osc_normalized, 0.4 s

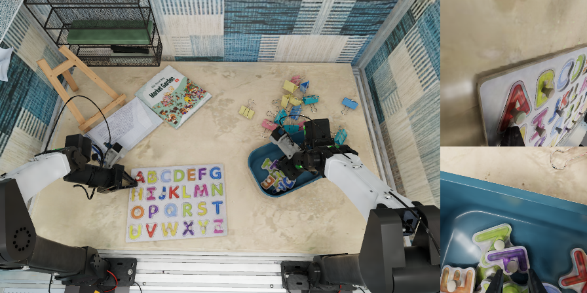R 316 -223 36, 25 35 -90, 64 -76 -11, 21. L 249 244 18, 3 -64 -77, 6 -77 64, 0. Camera 47 -41 791, 40 2 -92, 2 -100 -1

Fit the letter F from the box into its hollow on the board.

[0.001, 0.006, -0.053, 0.000, 0.000, 0.000, 0.58, 0.000, 0.004, 0.000, 0.000, 0.000, 0.000, 1.00]
